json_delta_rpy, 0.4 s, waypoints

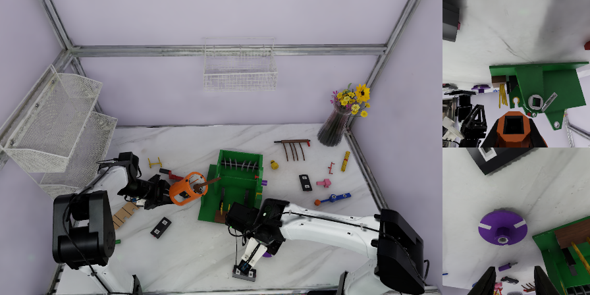R 173 -81 94, 26 -13 -96, 60 80 6, 39. L 311 206 102, 9 -76 -64, 99 2 12, 26. Camera -116 60 878, 64 -2 -77, -2 -100 0

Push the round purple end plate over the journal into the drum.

{"right": {"position": {"x": -8.7, "y": -11.8, "z": -16.7}, "rotation": {"roll": -1.0, "pitch": 3.2, "yaw": 0.9}, "grip": 0.42}, "left": {"rotation": {"roll": 0.0, "pitch": 0.0, "yaw": -0.1}, "grip": 0.00}}
